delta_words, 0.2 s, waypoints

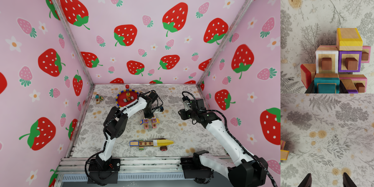R 312 715 416, -17 78 60, 96 0 28, 43. L 88 816 435, 23 97 3, 11 1 -99, 31. Camera 904, 1 78 63, 100 -2 0

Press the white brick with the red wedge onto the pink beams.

R down 1 cw 1 open 1 L right 8 up 4 away 1 cw 6 tipright 2 close 31
